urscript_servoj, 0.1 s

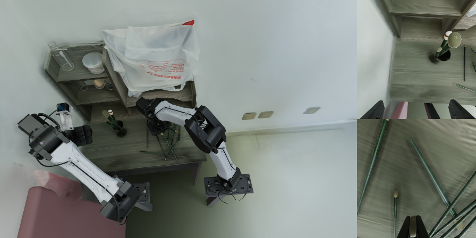R joints 47 118 88 -56 3 22, 279 61 38, 8 1 -100, 43 -90 2, 9. L joints 49 60 78 -81 23 38, 186 341 274, 56 5 -83, 9 -100 0, 78. Camera -152 -14 965, 47 -2 -88, -8 -100 -2
servoj([0.8260, 2.0643, 1.5398, -0.9821, 0.0509, 0.3780]) # right
rq_move(232) # right
servoj([0.8494, 1.0550, 1.3583, -1.4210, 0.4050, 0.6671]) # left
rq_move(46) # left

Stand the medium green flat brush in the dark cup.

servoj([0.8463, 2.0723, 1.6588, -0.9320, 0.1120, 0.3984]) # right
rq_move(249) # right
rq_move(44) # left
